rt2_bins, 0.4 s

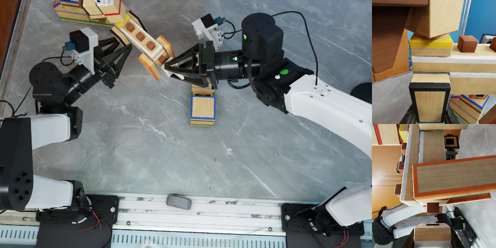R 276 75 238, -2 98 -19, 10 -19 -98, 32. L 358 200 192, 73 -68 6, -69 -73 6, 31. Camera -30 42 792, 32 0 -95, 4 -100 1

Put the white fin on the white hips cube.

0 128 128 129 128 128 128 255 128 128 128 128 128 128 255
